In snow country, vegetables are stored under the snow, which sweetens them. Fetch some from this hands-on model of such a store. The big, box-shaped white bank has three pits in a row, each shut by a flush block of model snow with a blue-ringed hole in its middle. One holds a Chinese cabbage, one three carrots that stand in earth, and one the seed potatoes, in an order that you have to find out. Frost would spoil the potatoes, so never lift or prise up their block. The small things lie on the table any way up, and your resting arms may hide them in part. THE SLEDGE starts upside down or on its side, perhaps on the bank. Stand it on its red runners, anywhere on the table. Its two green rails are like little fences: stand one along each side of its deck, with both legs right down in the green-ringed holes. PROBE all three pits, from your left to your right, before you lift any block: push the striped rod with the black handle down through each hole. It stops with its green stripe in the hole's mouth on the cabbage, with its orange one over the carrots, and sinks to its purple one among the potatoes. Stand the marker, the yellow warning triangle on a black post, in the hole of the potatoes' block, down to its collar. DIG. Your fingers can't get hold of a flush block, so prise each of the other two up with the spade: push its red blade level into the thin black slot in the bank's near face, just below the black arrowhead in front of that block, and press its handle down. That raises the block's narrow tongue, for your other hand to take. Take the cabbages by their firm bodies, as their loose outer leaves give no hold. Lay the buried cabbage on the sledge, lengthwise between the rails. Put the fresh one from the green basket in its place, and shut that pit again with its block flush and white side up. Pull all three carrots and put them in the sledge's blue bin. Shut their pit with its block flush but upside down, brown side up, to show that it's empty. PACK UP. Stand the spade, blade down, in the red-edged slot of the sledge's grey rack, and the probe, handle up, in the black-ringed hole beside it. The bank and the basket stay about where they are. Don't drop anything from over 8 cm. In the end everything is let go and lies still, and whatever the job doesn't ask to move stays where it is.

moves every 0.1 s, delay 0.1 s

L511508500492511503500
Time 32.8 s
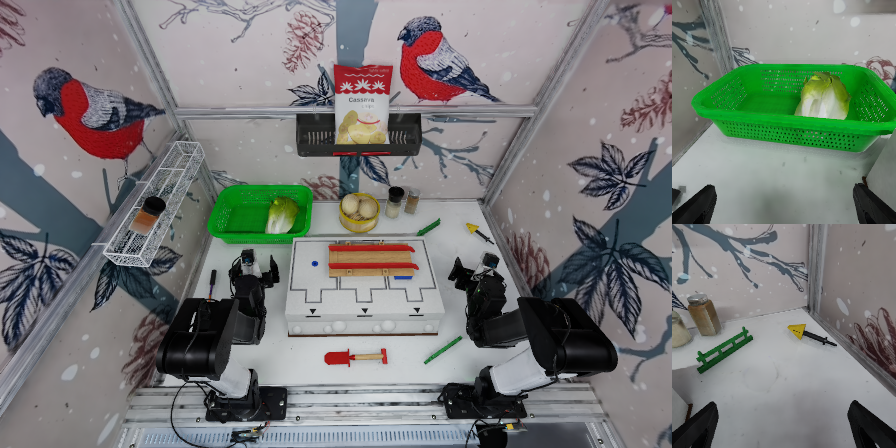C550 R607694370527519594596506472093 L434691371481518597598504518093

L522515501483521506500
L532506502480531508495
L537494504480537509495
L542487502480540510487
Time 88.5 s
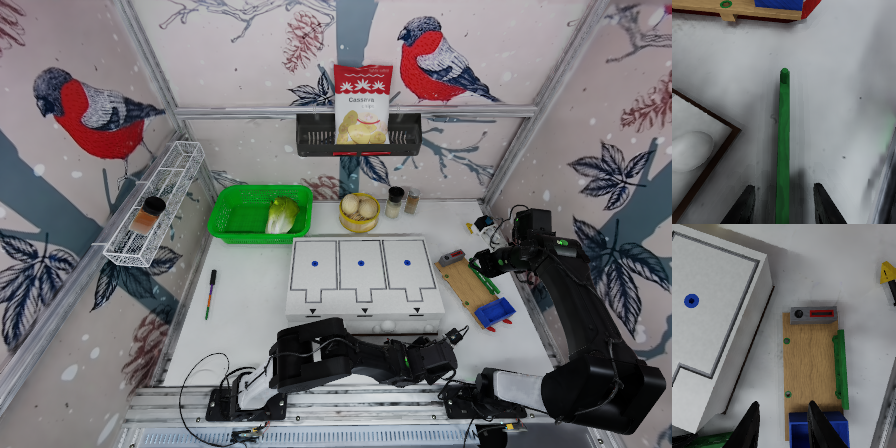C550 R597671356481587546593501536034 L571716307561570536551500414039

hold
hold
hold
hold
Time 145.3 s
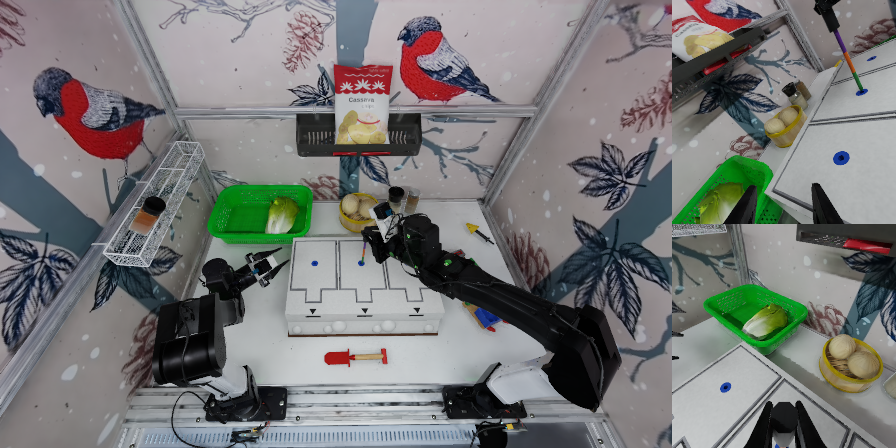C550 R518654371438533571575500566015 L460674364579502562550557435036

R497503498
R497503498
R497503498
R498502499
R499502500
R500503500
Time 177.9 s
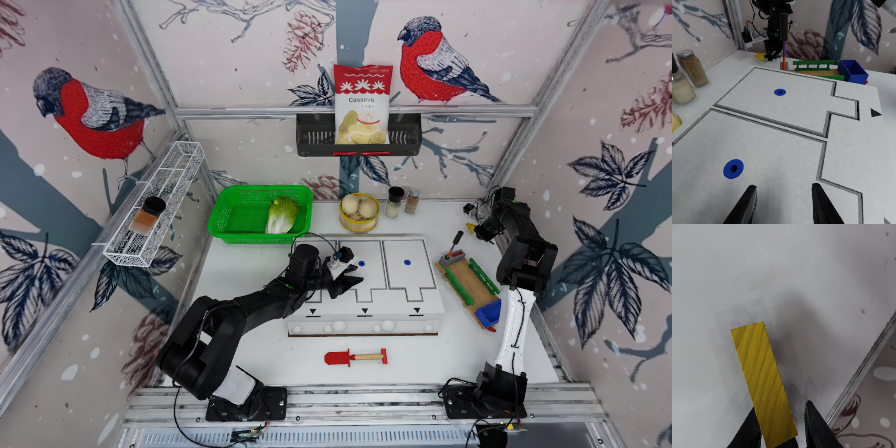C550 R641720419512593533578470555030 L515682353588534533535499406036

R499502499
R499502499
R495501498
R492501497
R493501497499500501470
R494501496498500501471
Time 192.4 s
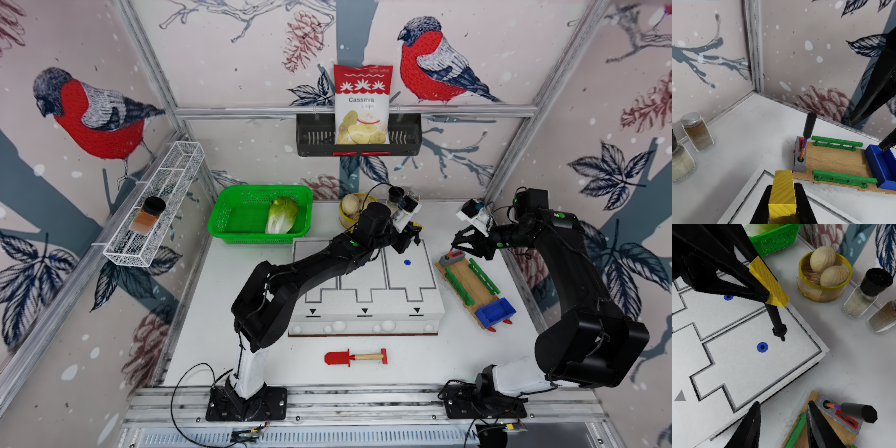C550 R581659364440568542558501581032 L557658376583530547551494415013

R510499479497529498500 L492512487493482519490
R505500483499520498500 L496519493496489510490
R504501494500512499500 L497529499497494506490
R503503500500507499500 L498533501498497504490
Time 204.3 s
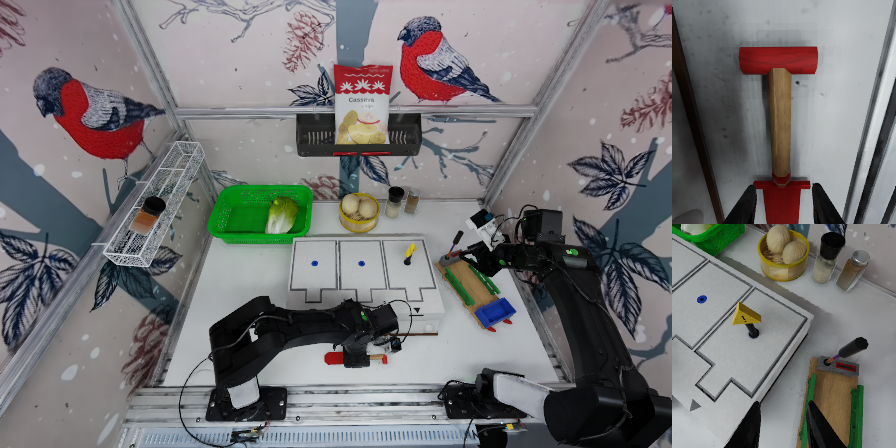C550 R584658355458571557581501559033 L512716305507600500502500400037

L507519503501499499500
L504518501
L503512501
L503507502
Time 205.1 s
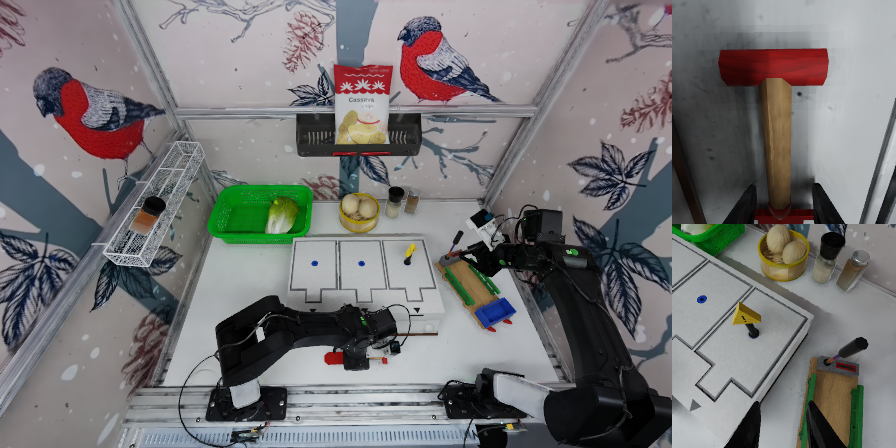C550 R584658355458571557581501559033 L513720305508600500501500400037

L502504502
L501502502
hold
hold
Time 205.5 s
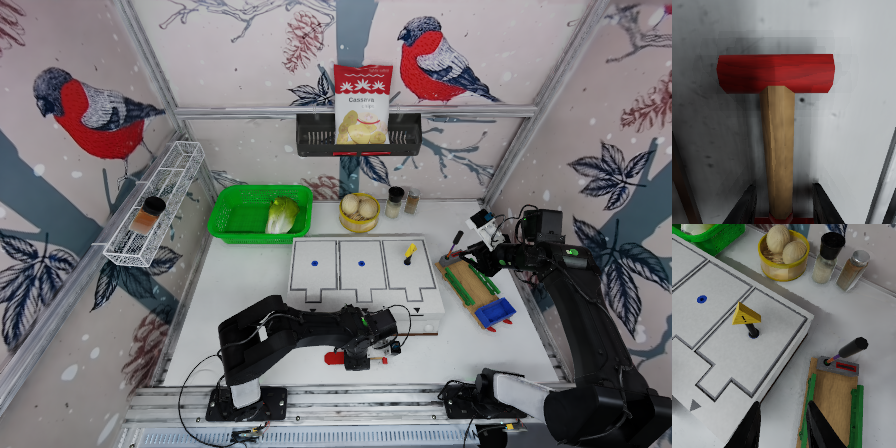C550 R584658355458571557581501559033 L513721305508600500502500400037

hold
hold
L500500501500500501463
L500500500499500501463
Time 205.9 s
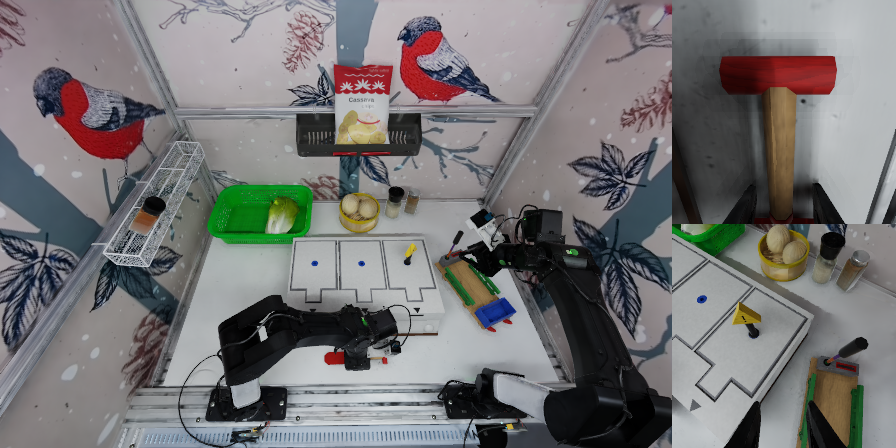C550 R584658355458571557581501559033 L513721305508600500502500400017

L500500500499500501483
L500499500500500500487
L501499501500500500487
L500499501500500500487
R490497493502491500500 L497493499499500502490
R480494485504482500500 L494487498499500503490
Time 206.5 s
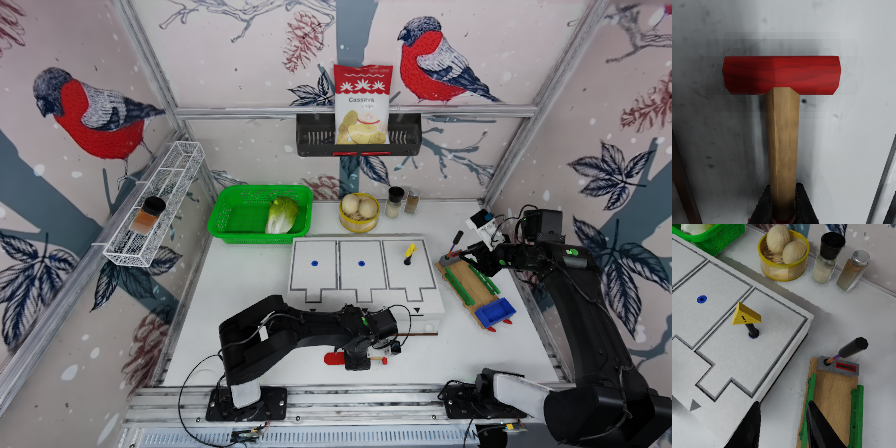C550 R584658355457571557581501559033 L513721305508600500502500400014

R467489474507471501500 L498473501500500499490
R458483467510463502500 L501462504502500494490
R454478462513459503500 L505446508508499479490
R454474461515457504500 L509435510514499465490
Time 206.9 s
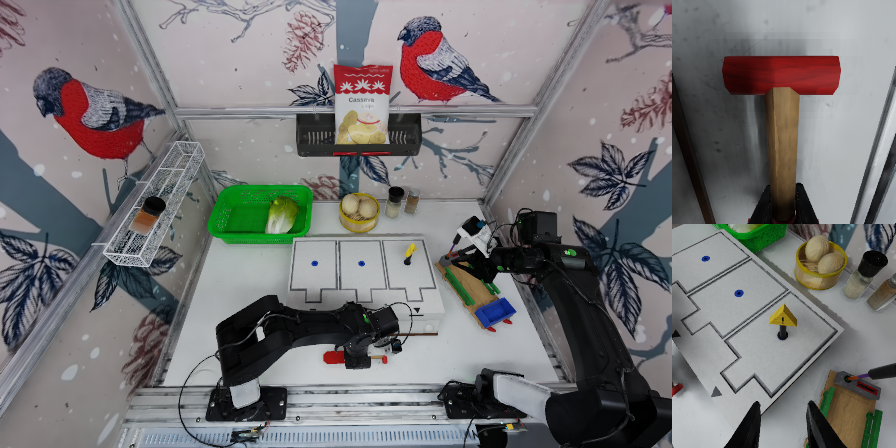C550 R575657349443568547563499578033 L513716305508600500502500400014

R455474460516457505500 L509431511518498457490
R457474459516457506500 L513434513520498455490
R458477459515457506500 L521435514521498454490
R459479460514458507500 L525433514522498453490
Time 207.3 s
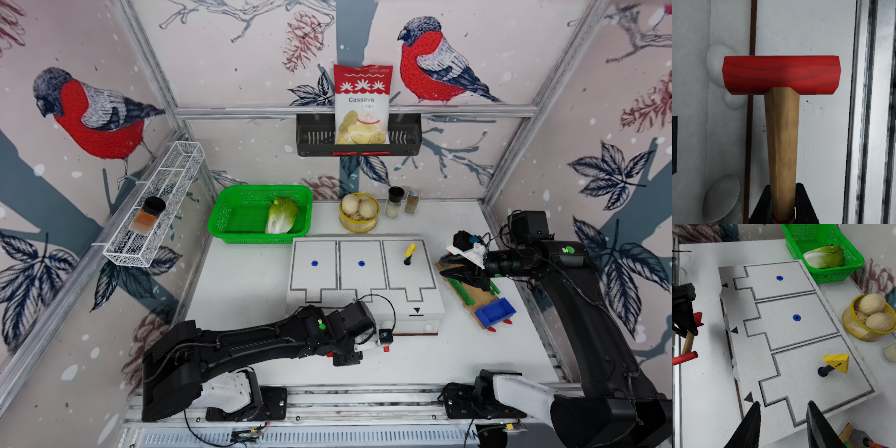C550 R561650339425560528525487596033 L513697307543589516507515401014

R461481460514459507500 L525427515523497451490
R463482459513459508500 L525420516523497449490
R463484460512461508500 L522414516524496447490
R463487461509462507500 L519409515525496446490
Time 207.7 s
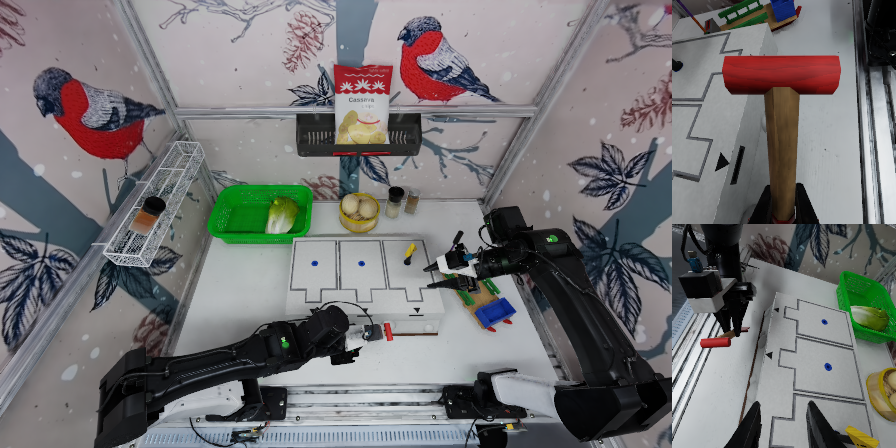C550 R549645328416553501484473595033 L517683309574560531517528406014

R465493466505468505500 L513410512524496447490
R468498473502475504500 L509409511523495448490
R475503479499485502500 L504415512521495451490
R481505483498492501500 L501421512520494453490
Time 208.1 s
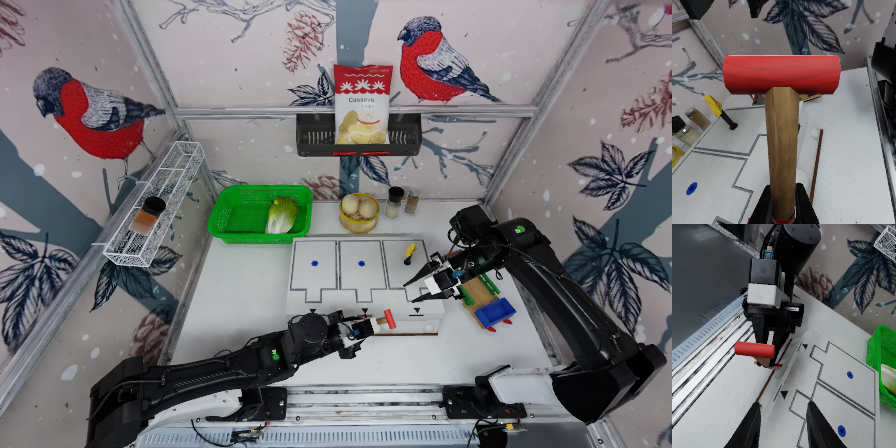C550 R537645318417551476454465582033 L522668313589520542533535412014

R489504491498498501500 L500442511517495460490
R495502495 L498457508514496466490
R499498499 L497479505509497477490
R500498498 L495495504506498486490
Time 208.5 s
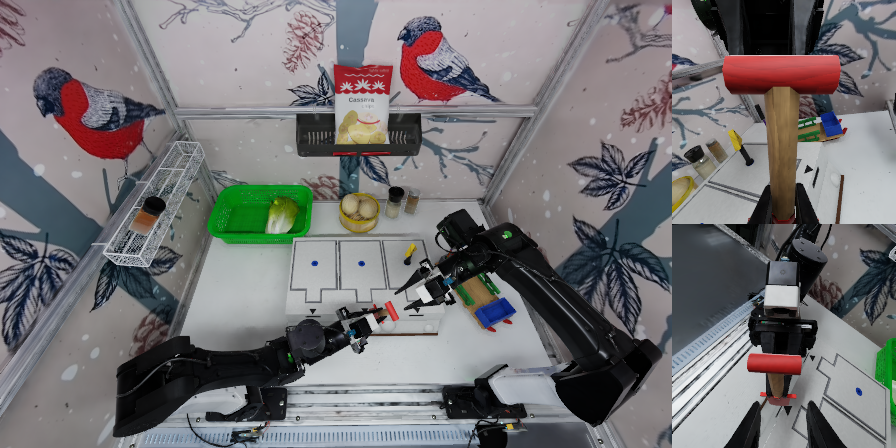C550 R533646316418550472451465580033 L527664316589495545543535417014

R500499497 L492490502505498489490
R500499496497500500500 L491484501504498490490
R500499496 L491475500505499489490
R500499497 L491476500504499490490
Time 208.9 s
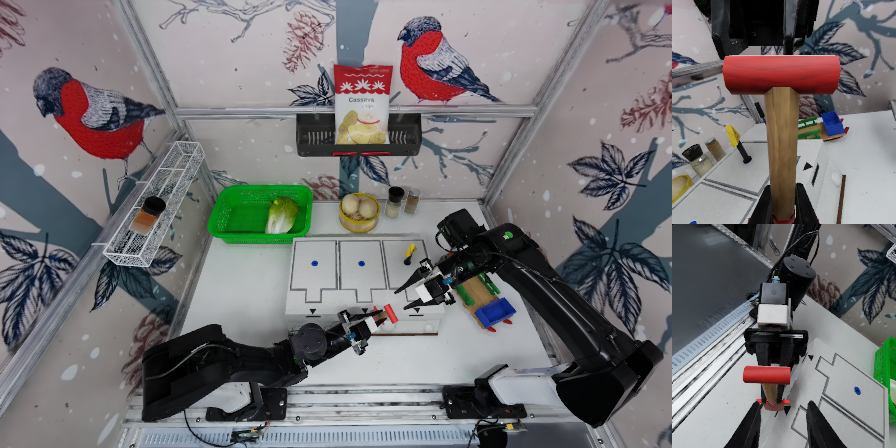C550 R533646316418550472451465580033 L527668317589492545545535418014

R500499497 L492479500504499491490
R501499497 L492481500504499492490
R501500498 L493482500503499492490
L495485500503499494490
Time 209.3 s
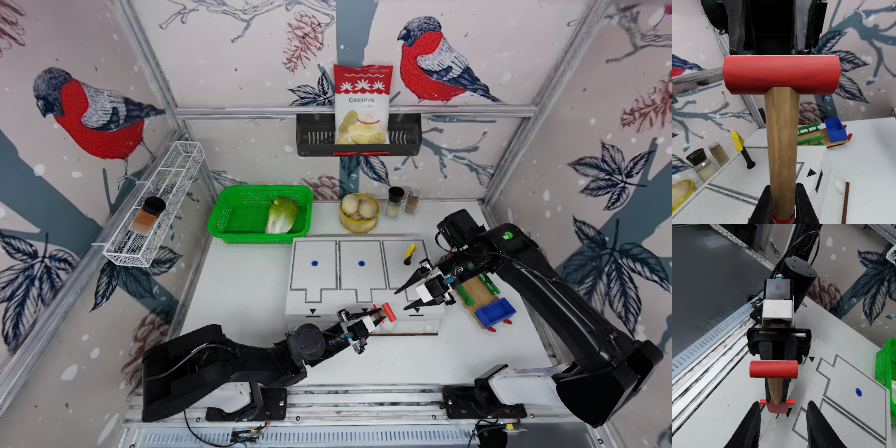C550 R533646315418549471451466580033 L526666317588488546547534418014

L497489499502499496490
L498495500
hold
L500503500
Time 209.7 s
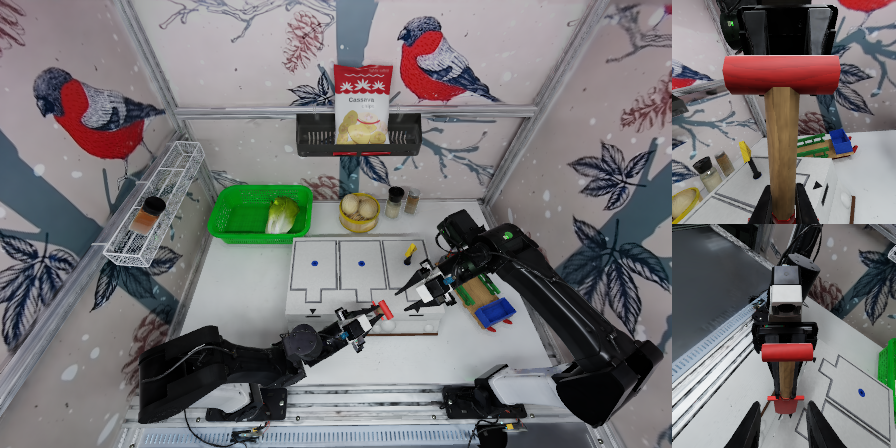C550 R533646315418549471451467581033 L525661317587482546549534420014

L501504500
L501504500
L501503500
L501503499
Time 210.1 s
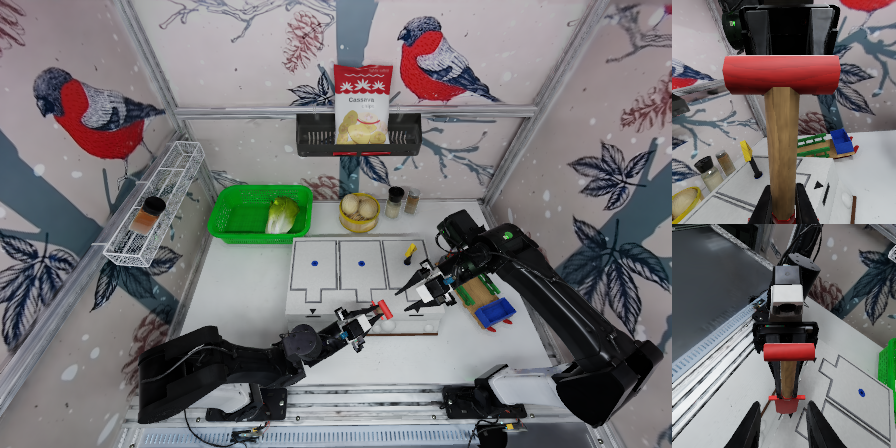C550 R533646315418549471451467581033 L525662317587483546550534420014

L501503500
L501503500
L501503500
L501503499
L501503500
L501503500
L501502500
L501502500
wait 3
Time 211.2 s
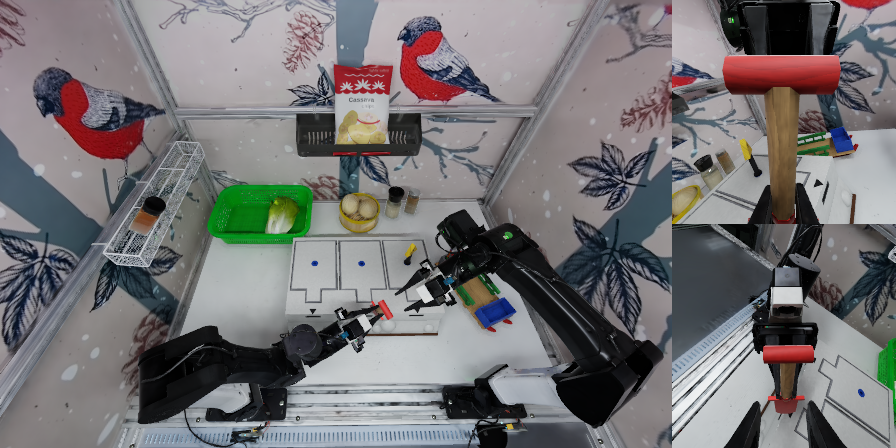C550 R533646315418549471451467581033 L525662317587484547549534420014

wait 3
R490503503501502500500
R481506505502503500500
R477510502
R478513499502502499500
R483511499502503499500
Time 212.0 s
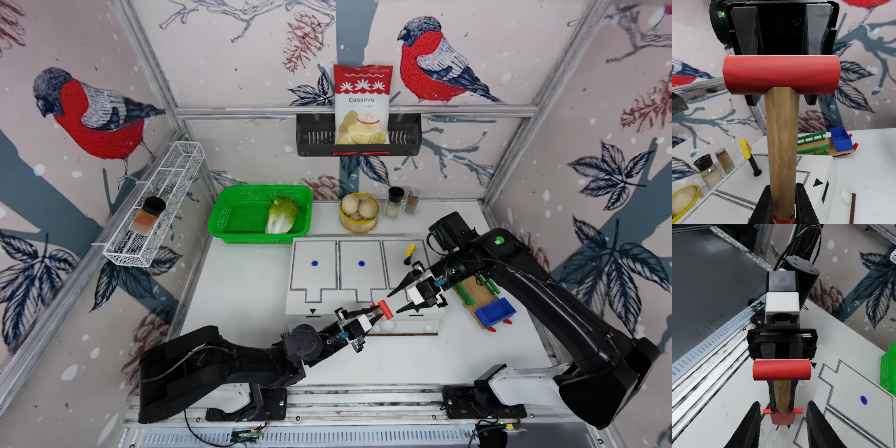C550 R528648314418548470451467581033 L525662317587484547549534420014

R486510499502503499500
R489510498502502499500
R490510496502501498500
R493507497502501498500
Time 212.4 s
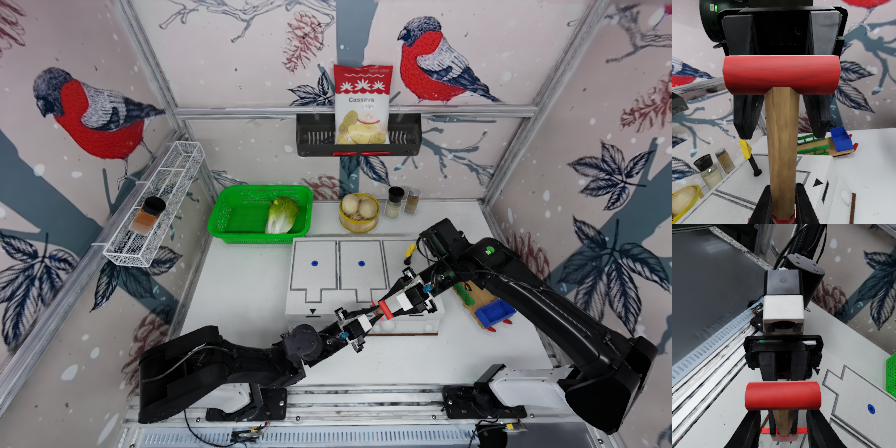C550 R524651312418548469450468581033 L525662317587484547549534420014

R497505500503502498500
R499503502503502499500
R500503501503502499500
R500503501502502499500
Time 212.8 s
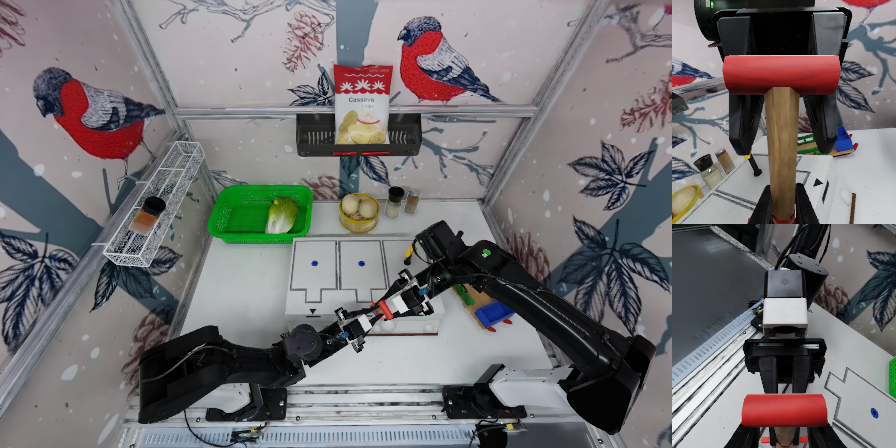C550 R522651311418549468450468580033 L525662317587484547549534420014

R500504501502502499500
R500503501
hold
R500501500501500499468
